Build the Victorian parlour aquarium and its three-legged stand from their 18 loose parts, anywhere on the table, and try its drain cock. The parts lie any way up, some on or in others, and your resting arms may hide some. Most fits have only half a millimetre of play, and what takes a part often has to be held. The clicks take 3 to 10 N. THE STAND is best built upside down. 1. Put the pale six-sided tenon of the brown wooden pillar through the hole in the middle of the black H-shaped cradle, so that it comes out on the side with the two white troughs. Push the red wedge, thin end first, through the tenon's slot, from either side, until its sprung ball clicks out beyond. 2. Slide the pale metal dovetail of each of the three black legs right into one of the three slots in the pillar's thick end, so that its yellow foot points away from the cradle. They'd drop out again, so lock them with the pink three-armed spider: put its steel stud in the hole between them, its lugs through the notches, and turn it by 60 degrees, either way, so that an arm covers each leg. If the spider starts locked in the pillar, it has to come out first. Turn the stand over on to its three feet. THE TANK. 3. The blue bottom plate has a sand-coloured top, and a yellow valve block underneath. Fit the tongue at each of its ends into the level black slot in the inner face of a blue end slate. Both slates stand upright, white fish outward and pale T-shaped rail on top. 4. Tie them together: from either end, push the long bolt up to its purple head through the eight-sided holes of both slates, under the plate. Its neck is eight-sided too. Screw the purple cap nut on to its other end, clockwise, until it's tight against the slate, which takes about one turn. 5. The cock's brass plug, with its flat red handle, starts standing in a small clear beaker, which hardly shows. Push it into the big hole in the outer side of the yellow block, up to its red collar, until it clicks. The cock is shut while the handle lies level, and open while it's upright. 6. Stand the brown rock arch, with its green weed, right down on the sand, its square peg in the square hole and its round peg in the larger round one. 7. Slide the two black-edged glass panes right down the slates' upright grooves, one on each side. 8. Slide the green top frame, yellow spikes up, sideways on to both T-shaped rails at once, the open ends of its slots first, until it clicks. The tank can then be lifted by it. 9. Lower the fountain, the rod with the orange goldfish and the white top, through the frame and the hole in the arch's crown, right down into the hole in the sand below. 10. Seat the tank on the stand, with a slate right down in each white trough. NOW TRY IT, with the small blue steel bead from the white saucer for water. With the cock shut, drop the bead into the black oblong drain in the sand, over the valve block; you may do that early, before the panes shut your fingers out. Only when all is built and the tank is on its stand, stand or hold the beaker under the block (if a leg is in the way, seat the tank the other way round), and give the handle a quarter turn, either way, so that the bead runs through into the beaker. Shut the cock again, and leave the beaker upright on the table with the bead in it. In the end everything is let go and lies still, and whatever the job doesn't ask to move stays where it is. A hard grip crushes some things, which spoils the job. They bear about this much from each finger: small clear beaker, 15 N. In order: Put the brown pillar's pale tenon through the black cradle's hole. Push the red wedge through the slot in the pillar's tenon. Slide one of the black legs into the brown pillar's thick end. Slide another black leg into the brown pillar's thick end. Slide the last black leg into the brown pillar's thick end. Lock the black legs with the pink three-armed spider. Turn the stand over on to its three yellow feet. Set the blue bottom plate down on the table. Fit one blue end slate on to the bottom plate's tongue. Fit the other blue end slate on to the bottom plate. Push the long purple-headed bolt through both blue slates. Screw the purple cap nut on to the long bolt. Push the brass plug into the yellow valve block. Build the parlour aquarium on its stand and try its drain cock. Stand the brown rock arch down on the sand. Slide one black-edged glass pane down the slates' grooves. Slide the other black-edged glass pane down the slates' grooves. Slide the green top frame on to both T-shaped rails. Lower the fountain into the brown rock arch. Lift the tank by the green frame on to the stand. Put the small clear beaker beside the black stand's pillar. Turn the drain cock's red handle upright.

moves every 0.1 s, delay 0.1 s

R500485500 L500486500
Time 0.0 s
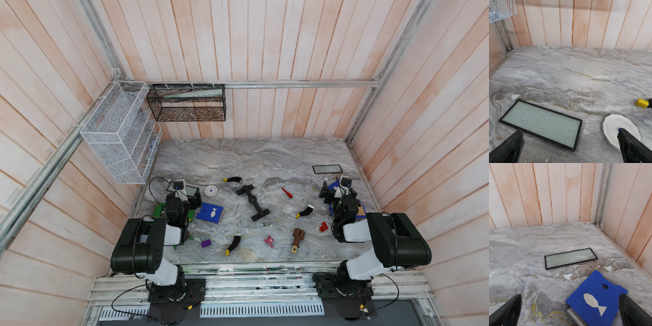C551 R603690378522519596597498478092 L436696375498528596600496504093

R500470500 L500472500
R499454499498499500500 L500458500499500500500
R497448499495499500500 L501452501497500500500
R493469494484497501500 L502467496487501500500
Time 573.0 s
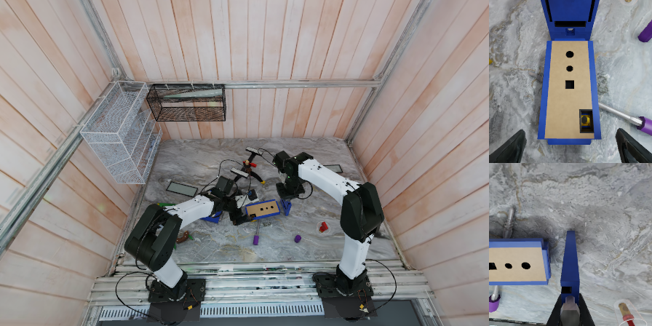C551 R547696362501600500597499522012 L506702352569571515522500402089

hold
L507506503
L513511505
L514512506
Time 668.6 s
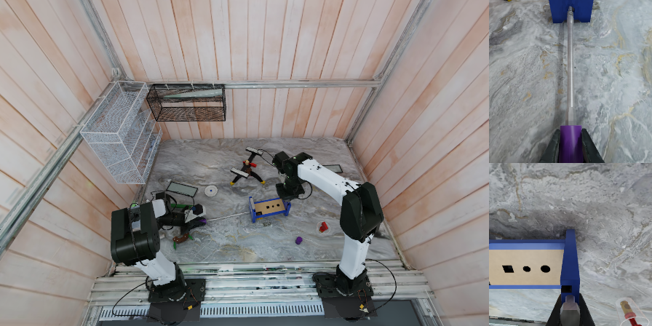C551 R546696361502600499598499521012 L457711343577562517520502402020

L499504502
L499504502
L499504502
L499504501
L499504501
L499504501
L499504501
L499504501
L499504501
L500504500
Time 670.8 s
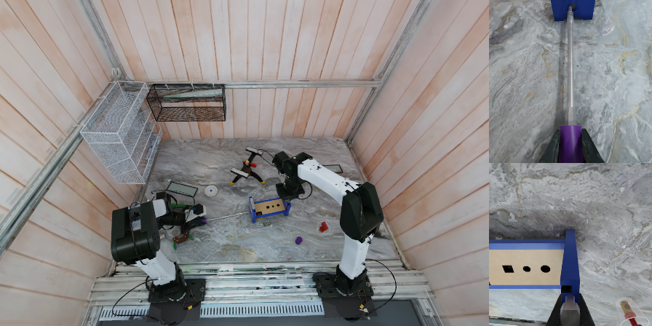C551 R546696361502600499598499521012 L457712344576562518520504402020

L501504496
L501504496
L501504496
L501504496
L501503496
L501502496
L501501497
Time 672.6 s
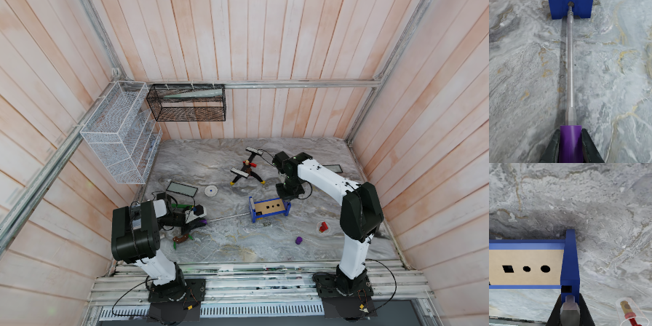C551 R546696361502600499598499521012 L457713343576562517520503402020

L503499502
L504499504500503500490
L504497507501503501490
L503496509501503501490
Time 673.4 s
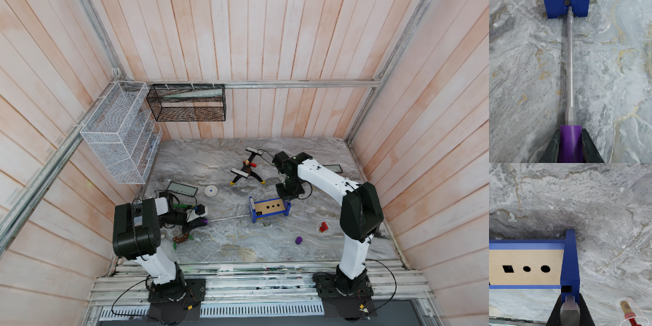C551 R546696361502600499598499521012 L458713344576563513516502401020

L503496506
L503496506
L503496506
L503496506
L503496506
L502497505
L502497503
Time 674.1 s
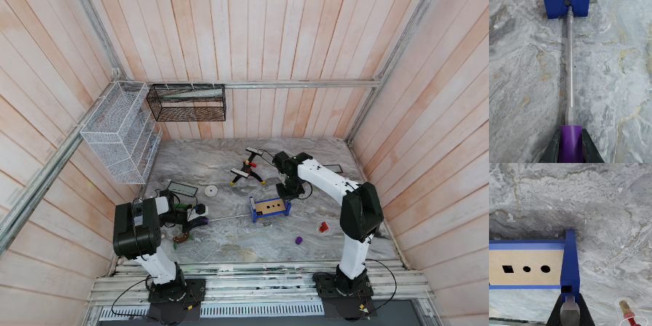C551 R547696361502600499598498521012 L458713345576564513514503401020

L501498502
L501498502
L501498502
L501498502
L501498502
L501498502
L501498502
L501498501
L501498501
L501498501
L498498500
L494498500
L493498499500498498490
L492497497500497498490
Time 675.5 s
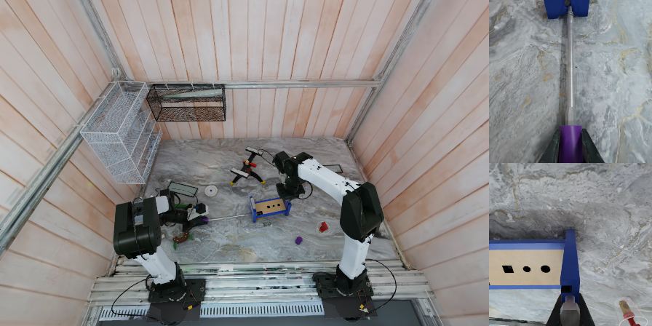C551 R547696361502600499598498521012 L458713345576564512514503401020

L493497494500497497490
L494497493500496497490
L496497492500496497490
L497497490500496497490
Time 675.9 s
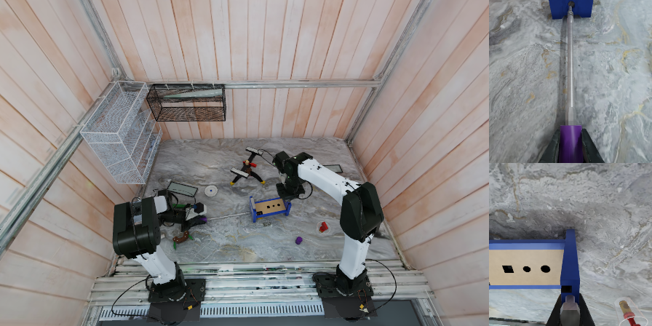C551 R547696361502600499598498521012 L457713345577562514517502401020

L496495492501496497490
L496494493502495497490
L498494495502496498490
L501496496501497498490
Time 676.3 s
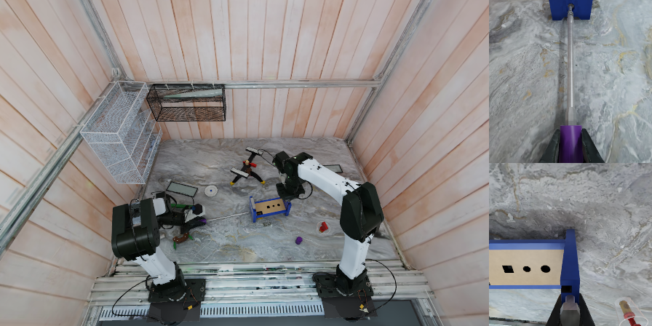C551 R547696361502600499598498521012 L456712343578561516520501402020

L502496498
L503497499
L504497498
L505497498
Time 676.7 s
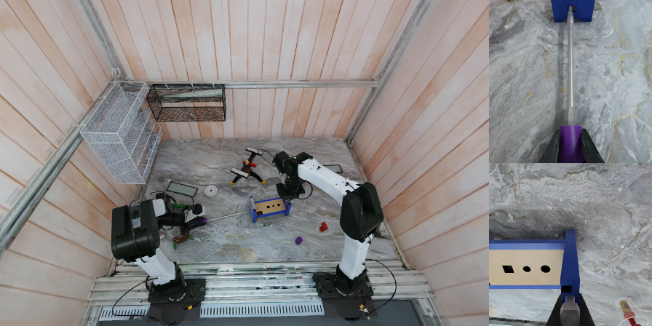C551 R547696361502600499598498521012 L457712344578560517521501402020

L503497498
L501497498
L500497498
L500497497
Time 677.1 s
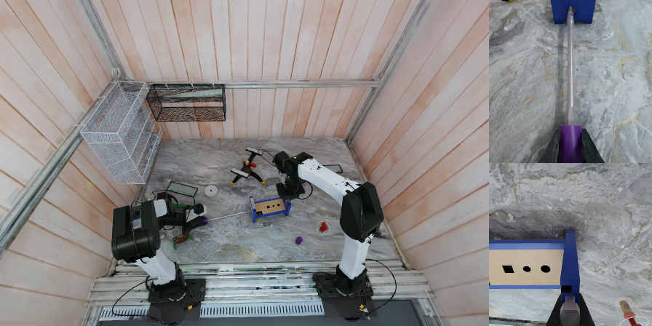C551 R547696361502600499598498521012 L458712344578560518521501402020

L500497497
L500497496
L500497496
L499498497
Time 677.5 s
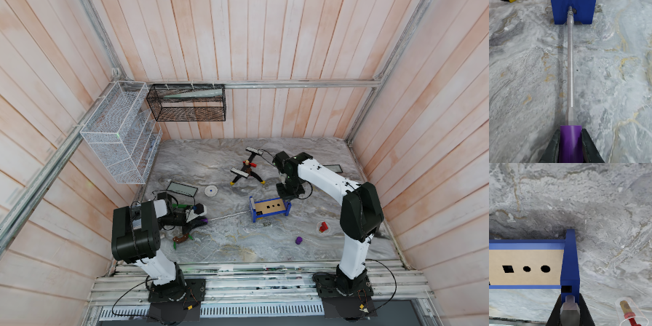C551 R547696361502600499598499521012 L458711344578560518521501402020

L499499498
L499499498
L499499498
L499499498
L499499498
L499499498
hold
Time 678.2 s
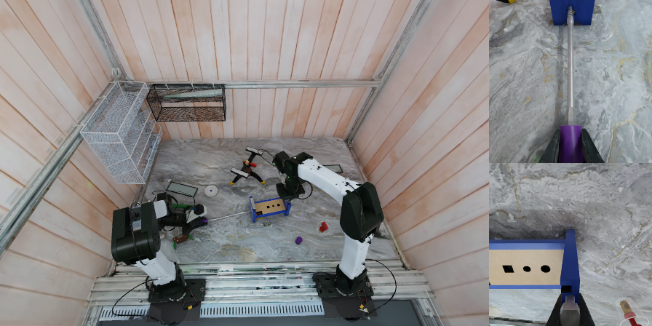C551 R547696361502600499598499521012 L458711343578560518522502402020

hold
hold
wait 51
L498499501500501501490
L496498502499502502490
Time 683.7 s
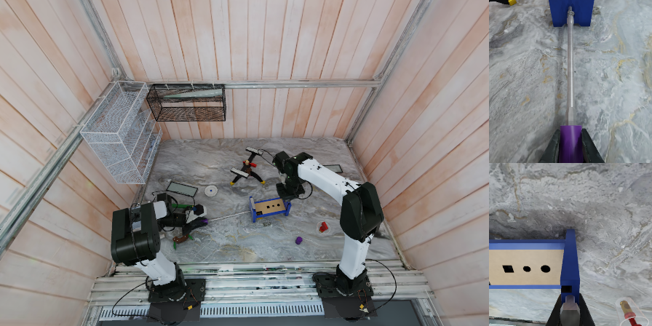C551 R547696361502600499598499521012 L458711343578560518522502402020

L495498503499502503490
L493499504498502503490
L494505501497502503490
L494509499497501503490
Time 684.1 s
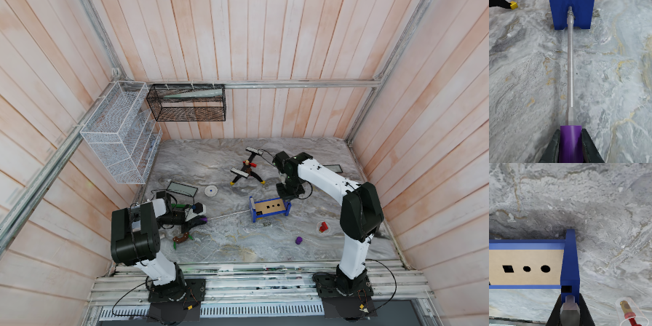C551 R547696361502600499598499521012 L457709344578560518520503402020

L496513497497501503490
L496513496497501503490
L498513497497500502490
L499513497498500502490
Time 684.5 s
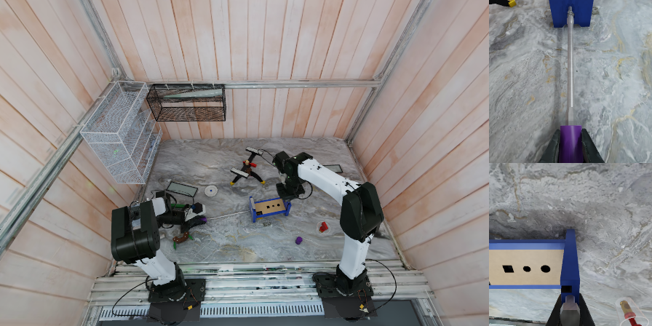C551 R547696361502600499598499521012 L457710344578560516519502402020

L500511497498500502490
L501511497497500502490
L501509498497500502490
L500509498497500502490
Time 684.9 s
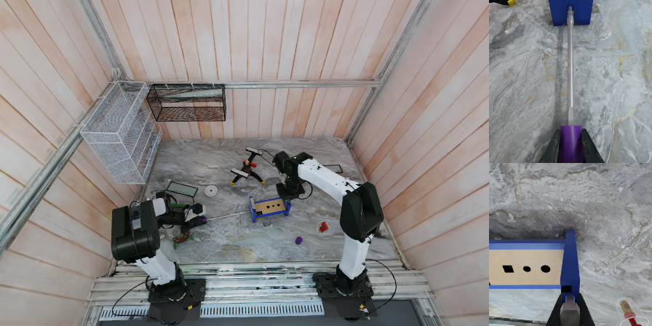C551 R547696361502600499598499521012 L457711344578560517519503402020

L500509498497499502490
L500509497497499502490
L500509497497500502490
L500508497497500502490
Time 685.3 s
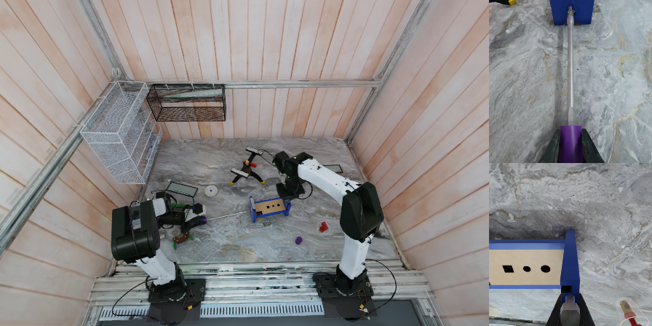C551 R547696361502600499598499521012 L457711344578560517519503402020

L500508498497500502490
L500508498497500502490
L500508498497500502490
L500508498497500502490
L500508498497500502490
L500508497497500502490
L499506498
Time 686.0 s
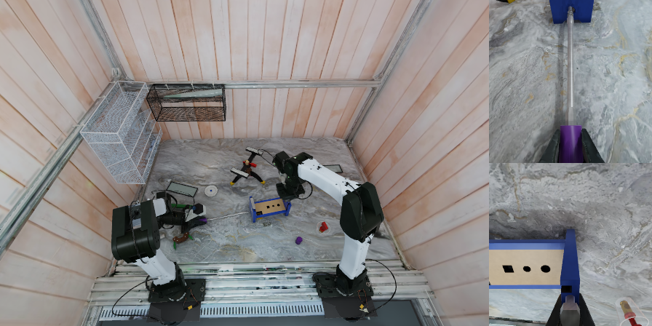C551 R547696361502600499598499521012 L457712344577562516519502402020

L500504498
L500502499
L500502499
L500502498
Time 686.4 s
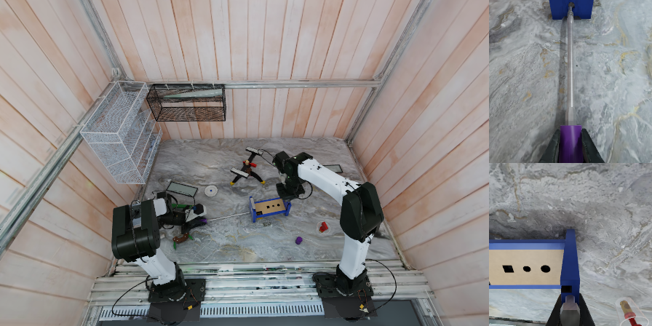C551 R547696361502600499598499521012 L457713344577562516519501402020

L500502498
L500502499
L500502499
L500502499
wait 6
L502499500
L504499500
L506499501
L506498502
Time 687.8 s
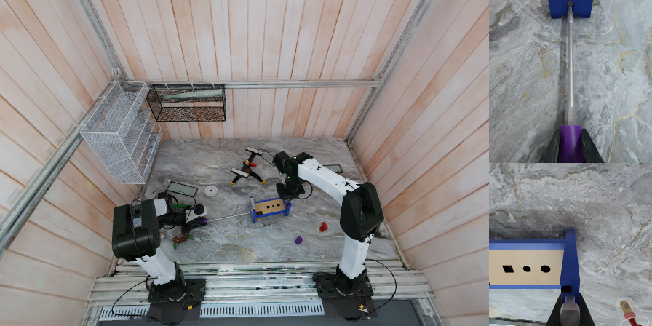C551 R547696361502600499598499521012 L458713344577562515519500402020

L506497503
L506497504
L506497503
L506496503
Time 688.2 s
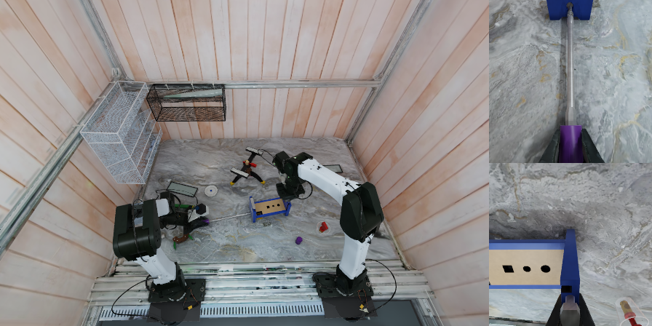C551 R547696361502600499598499521012 L460713344577562514519499402020

L504496503
L502496503
L500496502
L499496502
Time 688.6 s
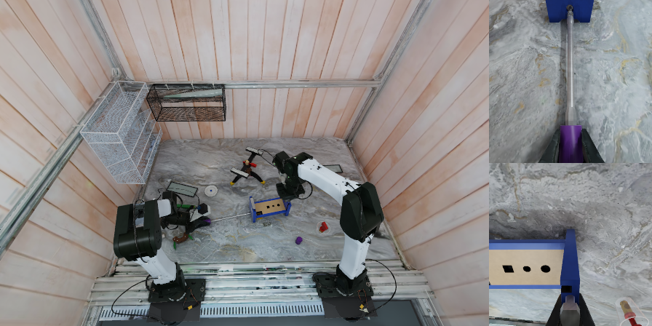C551 R547696361502600499598499521012 L461713344577562514519498402020

L499496502
L499496502
L499496502
L499496502
L499496502
L500497502
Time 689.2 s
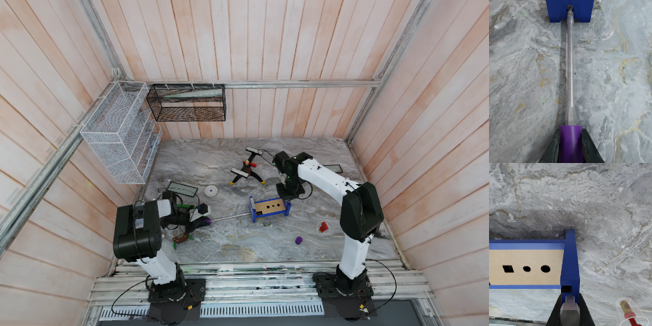C551 R547696361502600499598499521012 L461713344577563515519500402020

hold
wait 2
L502499501
L504498501
L506498502
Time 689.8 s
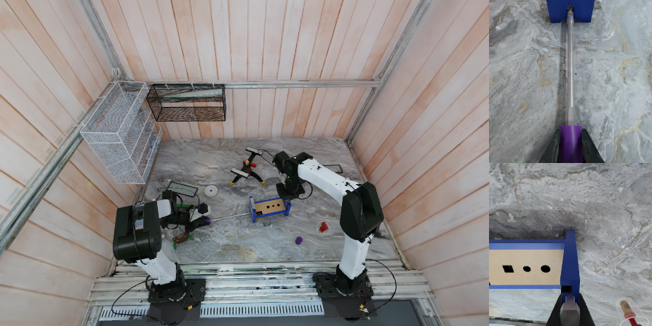C551 R547696361502600499598499521012 L461713344576563515519500402020

L506498502
L506498503
L505498503
L504498502
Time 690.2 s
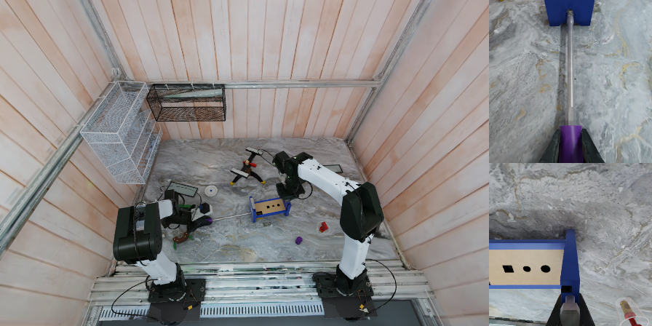C551 R547696361502600499598499521012 L463712345576563515519500402020

L502499501
hold
hold
hold
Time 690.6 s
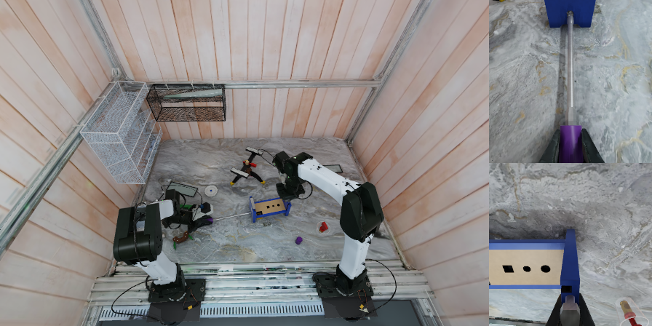C551 R547696361502600499598499521012 L464712345576563515519500402020

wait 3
L502499501
L504499501
L506499502
L506499502
L506499502
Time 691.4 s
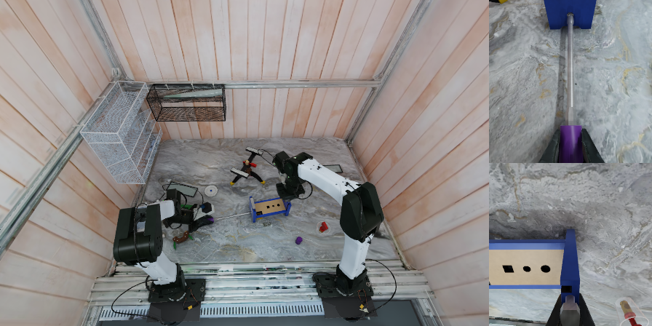C551 R547696361502600499598499521012 L465712345576563515519501402020

L506500501
L504500501
L502500501
hold
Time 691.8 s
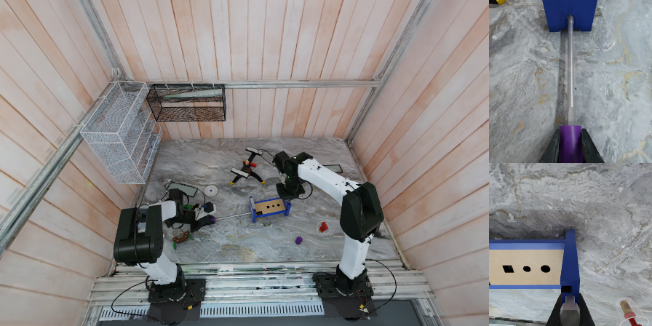C551 R547696361502600499598499521012 L466712345576563515519500402020

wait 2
L502500501
L504500501
L506500502
L506500502
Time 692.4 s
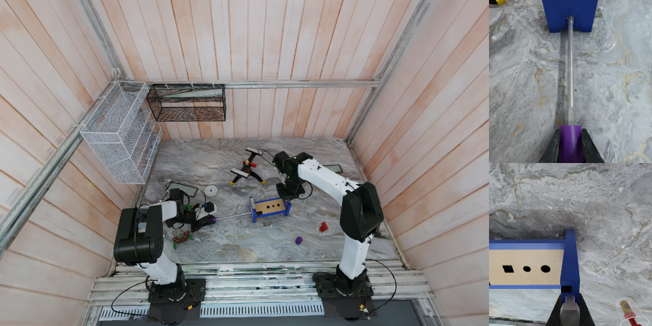C551 R547696361502600499598499521012 L467712346576563515519500402020

L506500502
L505500503
L503500502
L502500502
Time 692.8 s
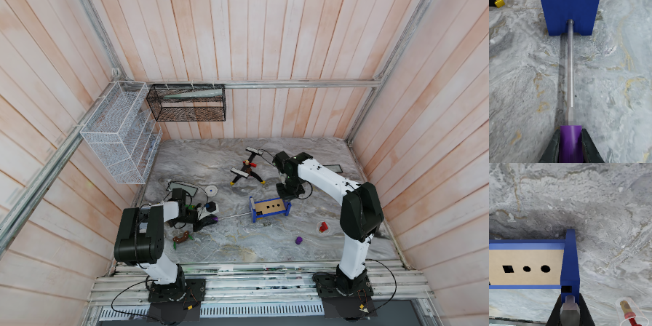C551 R547696361502600499598499521012 L469712346576563515519500402020

hold
hold
hold
hold
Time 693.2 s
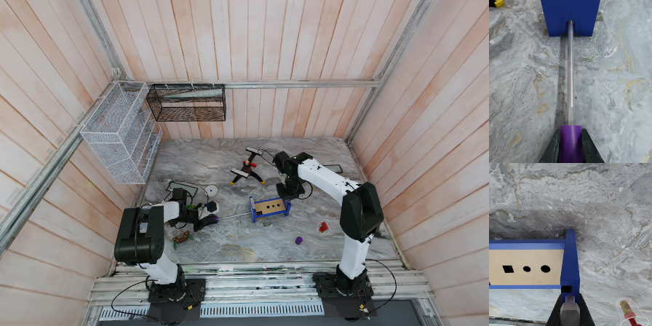C551 R547696361502600499598499521012 L469712346577563515519500402020

L508499503
L516499504
L514499504
L513499505
L512500505
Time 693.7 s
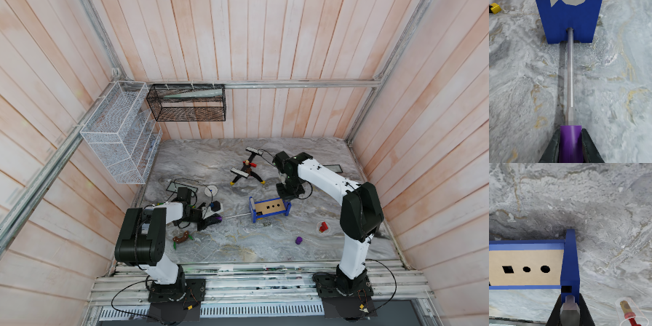C551 R547696361502600499598499521012 L474712347577563515519500402020

L514500505
L509500505
L507500505
L507500504
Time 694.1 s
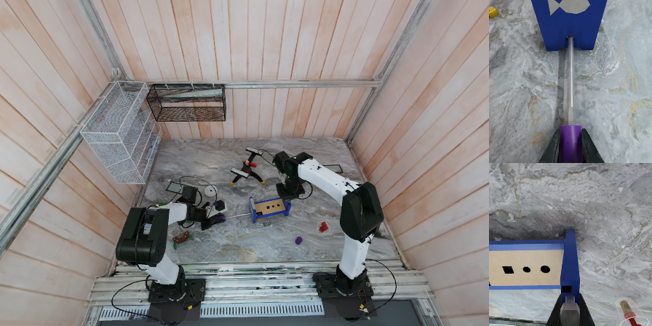C551 R547696361502600499598499521012 L478712347577563514519500402020

L508500505
L508500505
L508500505
L506500505
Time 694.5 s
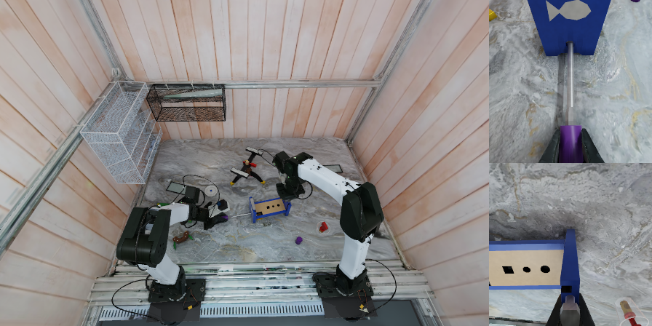C551 R547696361502600499598499521012 L481712347577563514519499402020

L503500505
L501500505
L500501504
L500501504
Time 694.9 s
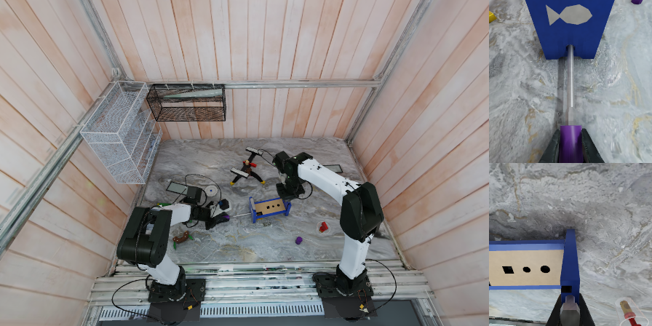C551 R547696361502600499598499521012 L482712348576563514519499402020

L499501504
L499501503
L499501503
L499501503
L499501503
L499501503
L499501503
L499501503
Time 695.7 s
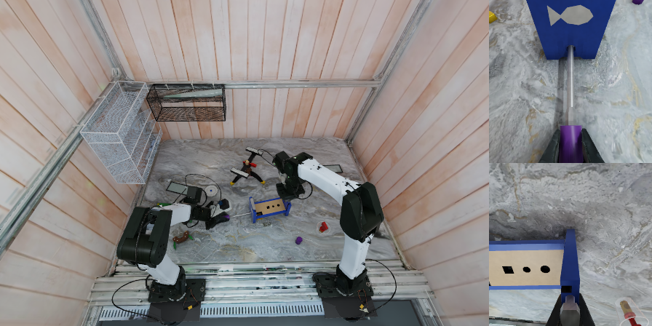C551 R547696361502600499598499521012 L482712348576563515520499402020

L500501502
L500500502
L500500502
L500500502
L500500502
L500501502
L500500502
L500500502
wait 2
L507500504
L515500505
L514500505
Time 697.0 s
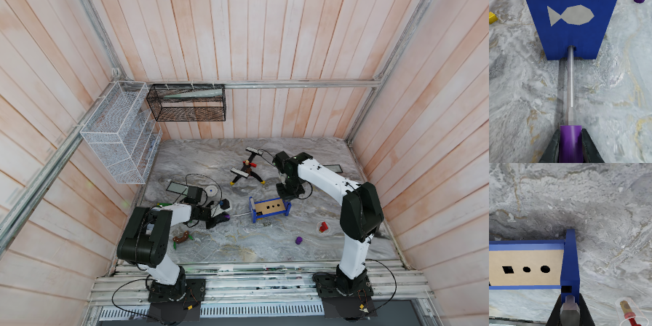C551 R547696361502600499598499521012 L483712348576563515519501402020

L514501506
L513501507
L515501507
L511499507
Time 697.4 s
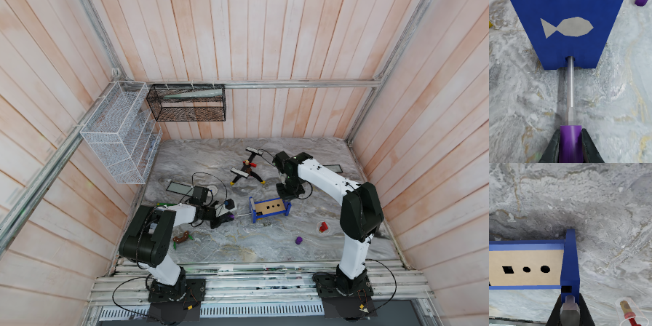C551 R547696361502600499598499521012 L488712349576563515519501402020

L509499507
L508499507
L510499508
L510499508
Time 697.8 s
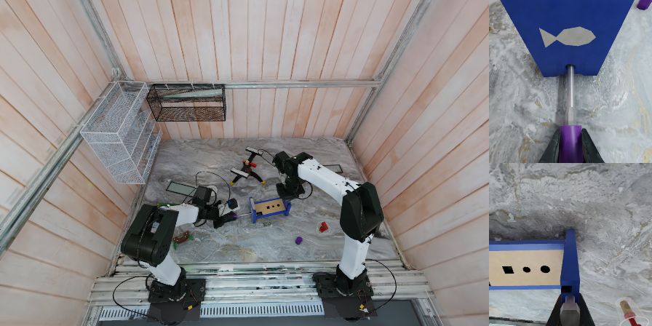C551 R547696361502600499598499521012 L490712349576563515519500402020

L510499508
L508499508
L505499507
L503499507
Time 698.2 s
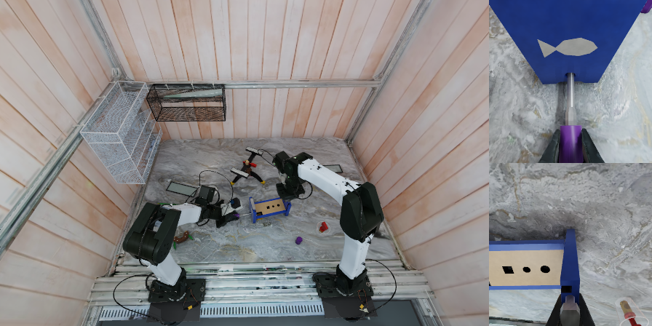C551 R547696361502600499598499521012 L493712350576563515519500402020

L502499506
L502499506
L502499506
L502499506
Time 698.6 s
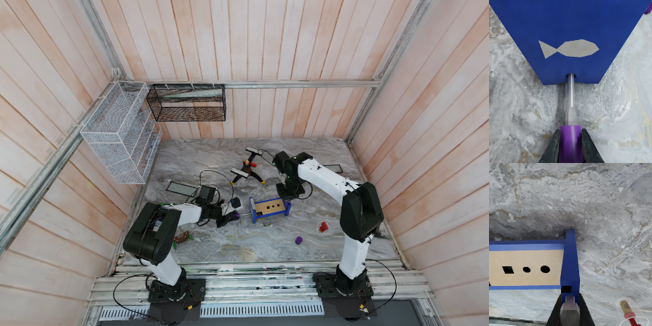C551 R547696361502600499598499521012 L493712350576563515519500402020

L502499506
L501499505
L500500503
L500500503
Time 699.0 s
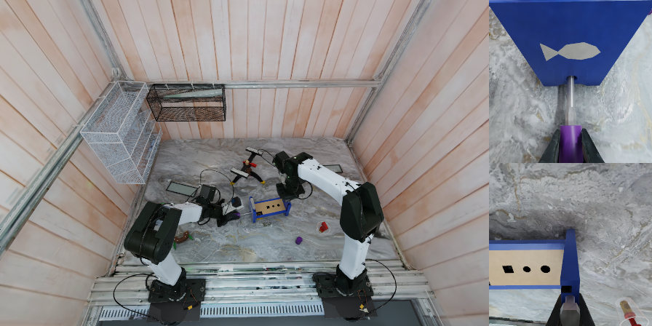C551 R547696361502600499598499521012 L493712351576563515519500402020

L500500503
L500500503
L500500502
L500500503
L500500502
L500500502
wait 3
L502499502
L504499502
L506498501
L507498501
L508498501
L508497501501500501490
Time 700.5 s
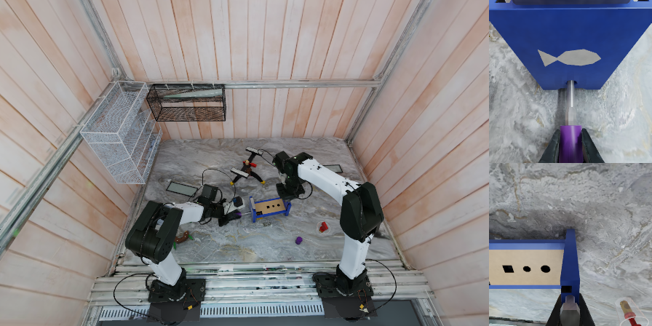C551 R547696361502600499598499521012 L495712351575564515520500402020

L506498501
L503498501
L501498501
L501498500
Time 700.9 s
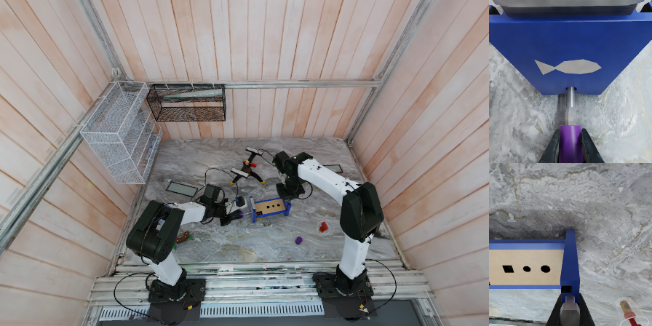C551 R547696361502600499598499521012 L496712352575565516520501402020

L501498500
L501498500
L501498500
L501498500
L501498500
L501498500
L501498500
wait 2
L502498500
L505498501
L507498501
L507498502
L506500502
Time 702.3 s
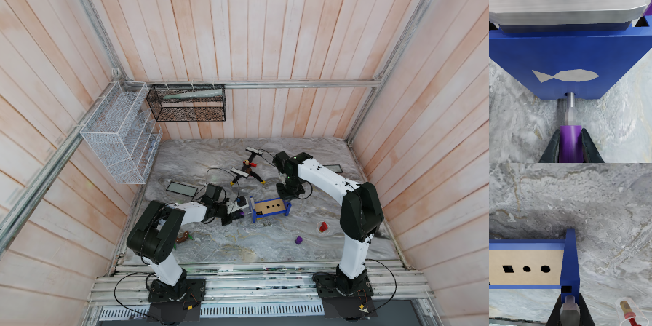C551 R547696361502600499598499521012 L498711352575564516519502402020

L507500502
L505500502
L503500502
L502500502
